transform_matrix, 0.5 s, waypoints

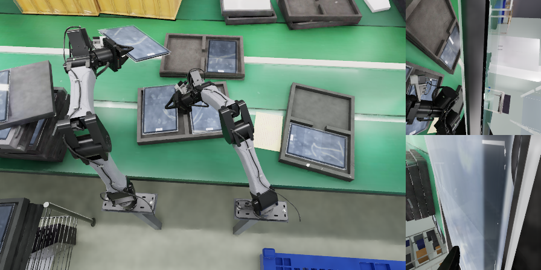R 430 147 42, -11 82 -56, 10 -55 -83, 36. L 488 271 328, 71 -63 -33, 28 -18 94, 9. Camera -195 -30 963, 47 2 -88, 6 -100 1
right matrix: 0.989 0.099 -0.111 0.430 0.148 -0.548 0.823 0.147 0.021 -0.831 -0.556 0.042; gripper: 0.036
left matrix: 0.651 0.277 0.707 0.488 0.758 -0.179 -0.627 0.271 -0.047 0.944 -0.327 0.328; gripper: 0.009

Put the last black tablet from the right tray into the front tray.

right matrix: 0.982 0.066 -0.176 0.413 0.157 -0.802 0.576 0.083 -0.103 -0.593 -0.798 0.018; gripper: 0.029
left matrix: 0.651 0.280 0.706 0.488 0.758 -0.179 -0.627 0.271 -0.049 0.943 -0.329 0.328; gripper: 0.000
